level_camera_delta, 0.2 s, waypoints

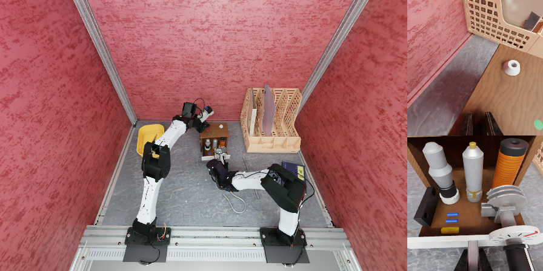R 81 818 483, -7 50 87, 100 0 8, 10. L 29 725 676, 63 62 46, 57 3 -82, 17. Camera 891, 1 77 63, 100 -1 0

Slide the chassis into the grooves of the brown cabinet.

R499501503500500501490 L500509496496500501499
